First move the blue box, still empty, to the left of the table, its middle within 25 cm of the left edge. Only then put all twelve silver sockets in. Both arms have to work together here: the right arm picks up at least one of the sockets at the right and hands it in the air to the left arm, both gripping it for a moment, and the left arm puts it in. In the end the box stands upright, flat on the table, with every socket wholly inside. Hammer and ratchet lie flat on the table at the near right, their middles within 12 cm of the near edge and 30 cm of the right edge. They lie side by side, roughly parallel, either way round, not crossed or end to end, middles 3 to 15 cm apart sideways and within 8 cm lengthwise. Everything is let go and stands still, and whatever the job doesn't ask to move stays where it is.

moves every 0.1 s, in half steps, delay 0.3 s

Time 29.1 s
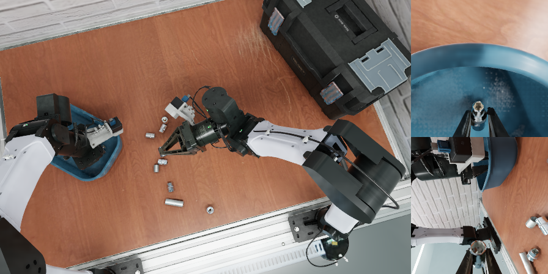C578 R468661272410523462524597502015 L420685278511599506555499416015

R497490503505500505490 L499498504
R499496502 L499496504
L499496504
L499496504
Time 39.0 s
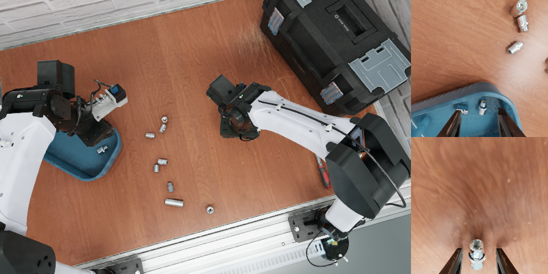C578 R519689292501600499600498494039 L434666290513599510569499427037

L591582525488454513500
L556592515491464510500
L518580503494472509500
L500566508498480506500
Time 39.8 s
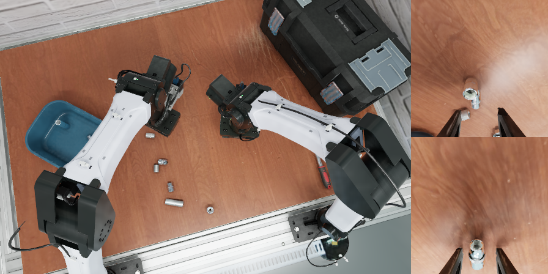C578 R519689292501600499600499494039 L466683295501600499588498453037

L494524500
L492520500
L492516500
L492516500
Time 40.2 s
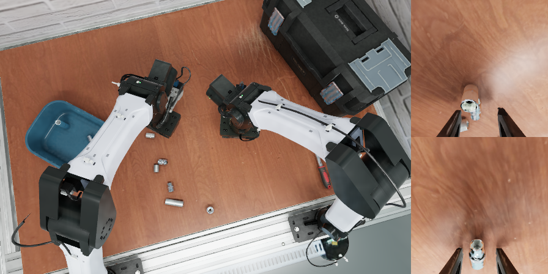C578 R519689292501600499600499494039 L466686295501600499589498454037

L492516498
L492516498
L494514498
L496510499
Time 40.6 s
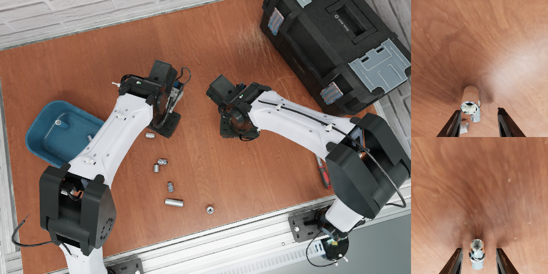C578 R519689292501600499600499494039 L466686295501600499589499454037

L498504499
hold
hold
hold
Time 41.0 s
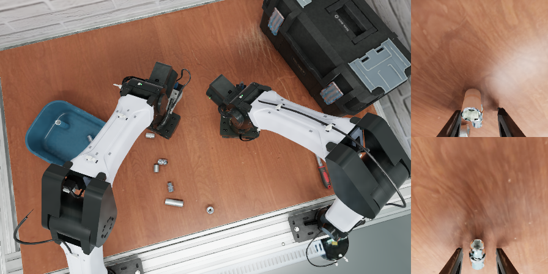C578 R518689292501600499600499494039 L465688294499600498589500455037

hold
R500500500500500500466 L500498500500500500467
R500500500502500501466 L500498500500500500467
R500500500502500501483 L502498501500500500484
R500500500501500498491 L500498500500500500493
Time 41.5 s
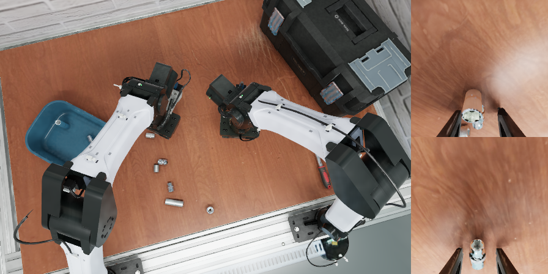C578 R518689292501600499600499494022 L465688295499600499589500455021

R502500499501500498491 L500498500500500500493
R504500499501500498491 L500498500500500500493
R477464494499492518490 L491460489496504499490
R451426489496486538490 L479420478494508500490
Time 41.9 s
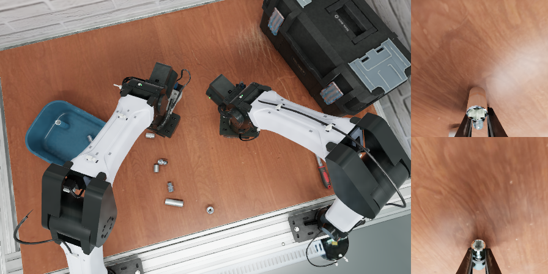C578 R518689292501600499600499494015 L465688295499600499589500455013

R418390482498476568490 L456376480503514497490
R394364479504470592490 L436338493517520492490
R383370472502466606490 L395346482523522490490
R381392464499464610490 L367380462523526490490
R380412461493460610490 L347438444519526493490
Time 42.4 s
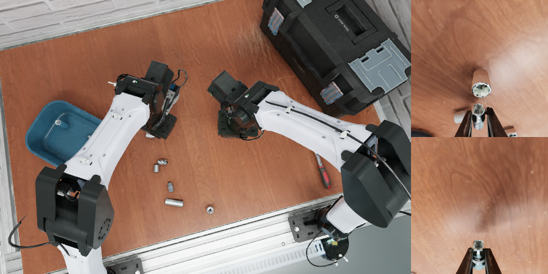C578 R510678290478597498597522501015 L459679292499600497588500452013

R376416462492460614490 L346476450521528493490
R378412463486464612490 L357518463522524494490
R382410460479466608490 L366542474526520495490
R382428453480466598490 L406572479521518493490
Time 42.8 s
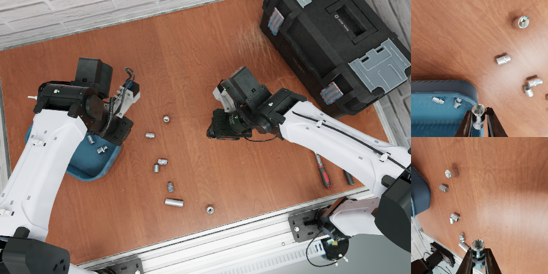C578 R495667285436576489575565510015 L433666284502600505586501449013

R386448448481466586490 L438590483514516493490
R400460442487468565490 L474572497514514495490
R417460446493472550490 L494556509512514495490
R449454467500482537490 L502530517512510495490
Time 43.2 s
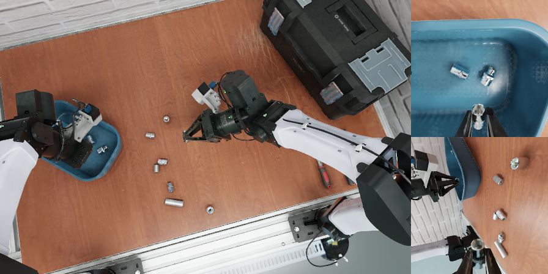C578 R479663280412540474540592505015 L413678273504600506586499449013

R473458484505488526490 L503512519510508494490
R487464494507492521490 L504500516509506496490
R491472494507494514490 L505498514507506496490
R493478494505494512490 L506498510505504495490
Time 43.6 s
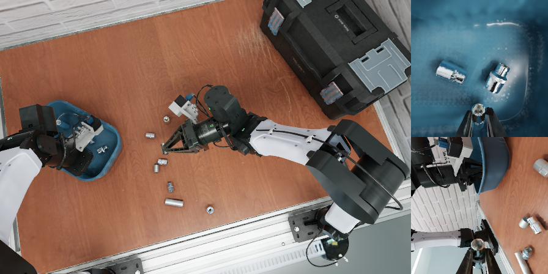C578 R469661274410524465525597502015 L412685273505600508583500445013

R493482494505494512490 L506498508504504495490
R495484495506494510490 L505498505503504497490
R495490495504496507490 L503498505
R497496495
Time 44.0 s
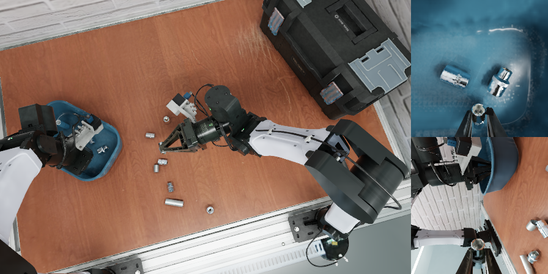C578 R468659274409521464522598503015 L412685274506599509583500444013

hold
hold
R500504500
R500504500
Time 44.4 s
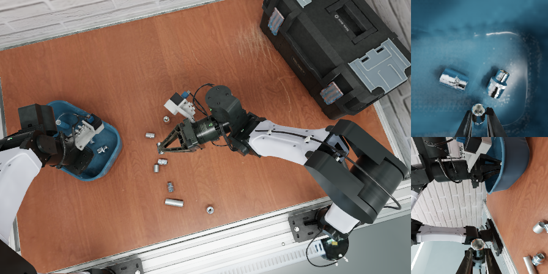C578 R468657273409519463518598506015 L412685274507599510582500443013

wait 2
L499500502500498500514
L499498502500498500514
L527468499505506491512
L557438497509512484500
L585394500522524473528
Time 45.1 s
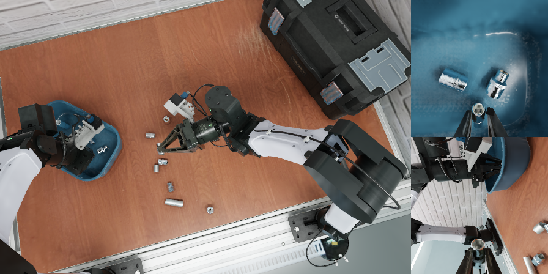C578 R468658273409519463518598506015 L412685274507599510582500443020

L604358505539534465528
L614346506551540458516
L622354500552544452500
L632376496551546450500
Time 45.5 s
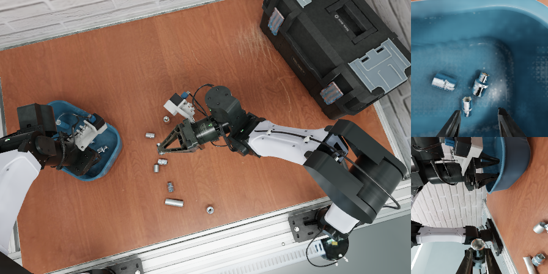C578 R468658273409519463518598506015 L419678274515598514579497439045

L641396493550546447500
L651430485543546448500
L655452486539544448500
L641480493531538455500
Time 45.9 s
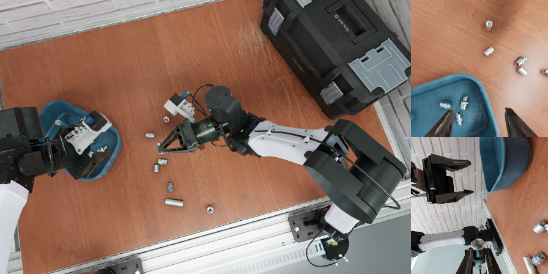C578 R468658273409519463518598506015 L434657276539585534565501424054

L622498500523532461500
L591504508518520472500
L569508513512514478500
L549510511509508484500
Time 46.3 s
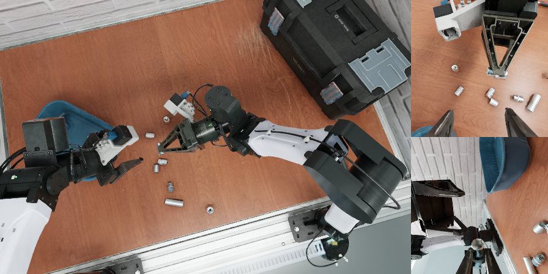C578 R468658273409519463518598506015 L458654273566567533546499411054

L537510508505506489500
L530506504505504491500
L525504500502504492500
L519502497502502494500
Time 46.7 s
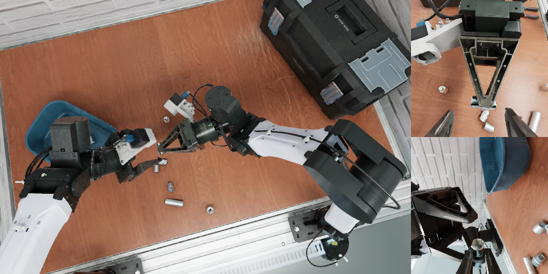C578 R468658273409519463518598506015 L466657274572561532541499409054

L514502493
L512500493
L510500492
L510500492
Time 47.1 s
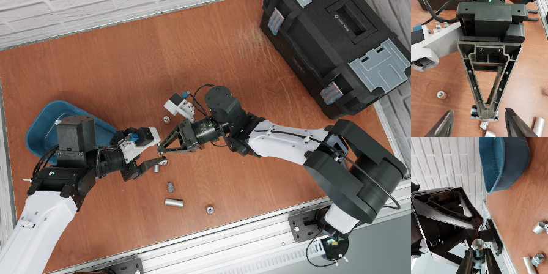C578 R468658273409519463518598506015 L468658275573560532540500409054

L510500492
L510498494
L507494498
L504492499
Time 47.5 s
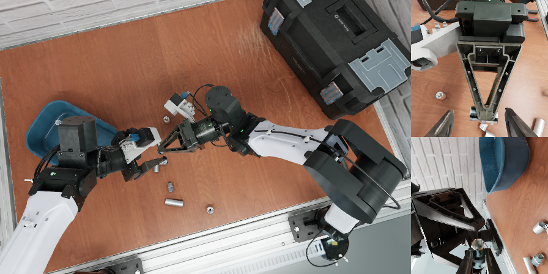C578 R468658273409519463518598506015 L468658275574560532540499409054

L502494499
L501496498
L501496498
hold
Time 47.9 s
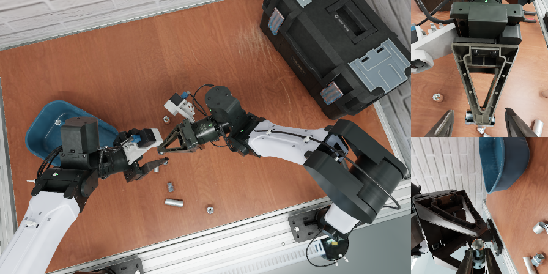C578 R468658273409519463518598506015 L469658274574559531540499408054

hold
hold
hold
hold
L498502499500500500461
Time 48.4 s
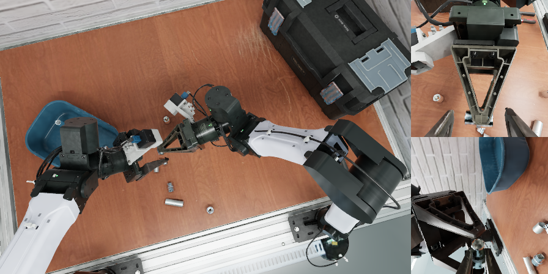C578 R468658273409519463518598506015 L469658274575559532540499408054

L498502499500500500461
L500500500500500500479
L497500503500500500487
L497500503500500500487
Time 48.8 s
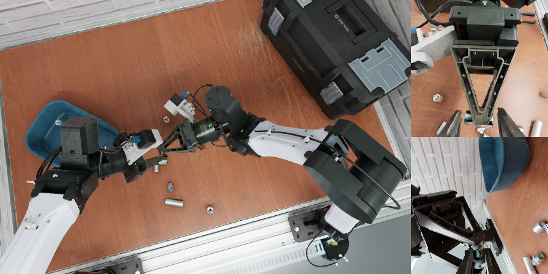C578 R468658273409519463518598505015 L469658274575559532540499408033

L499500504500500500487
L499500502
L499498504
L499498504
hold
R499498502500498500526
R499498502500498500526
R500496500502498501518
hold
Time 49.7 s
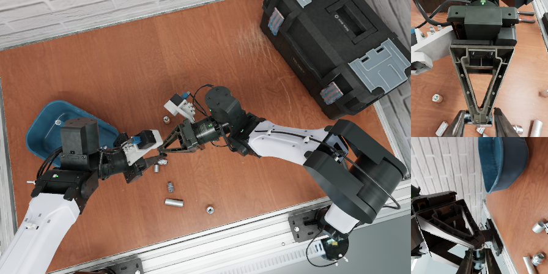C578 R468658273409519463519598505021 L469658274575558531539499408028

R541516511511498484500 L462498479491502510490
R580534520522498466500 L423496454485506519490
R623524521531496440500 L371494473483498531490
R654510521537494419500 L341494496483492539490
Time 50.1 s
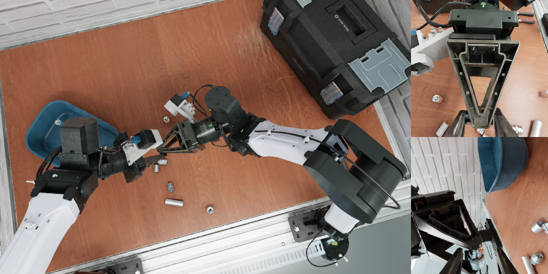C578 R468659273410521463520598507039 L469657273575559530539498408028

R654494519547494409500 L333518513479488548490
R663492519556494399500 L334548517471488554490
R672496516560496392500 L341578513466486557490
R674496514562500393500 L345590514464486557490
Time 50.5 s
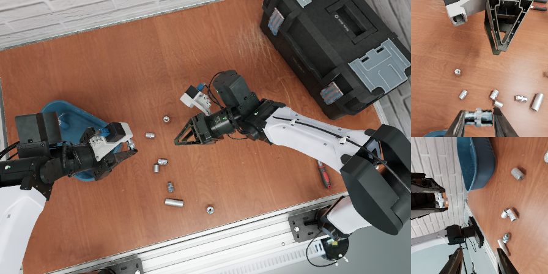C578 R481660279416543468539590519039 L449653277565568534546501411028

R669500513561504398500 L359610507465486553490
R663498517560508402500 L368620504466486549490
R648486513556506416500 L394622494469490537490
R637474514552506429500 L410612494475494531490
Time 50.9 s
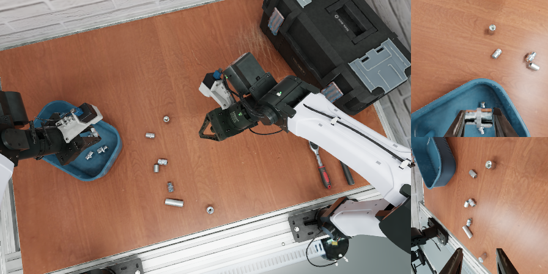C578 R502656285448585491574550544039 L421663285539587529555503417028

R622472517540508451500 L433582496484496521490
R608478515528510464500 L450558495490498514490
R579490507517508476500 L468530495495500511490
R555500503509506484500 L481516495496502507490
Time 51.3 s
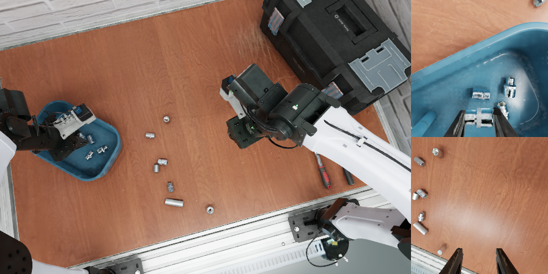C578 R517654286476596512584515552039 L409680285527594518559499419028

R537500502505504489500 L489510493496502507490
R529500500503504490500 L492510492495502505490
R525496499502506492500 L493510488495502505490
R525496499502506492500 L493510488495502505490
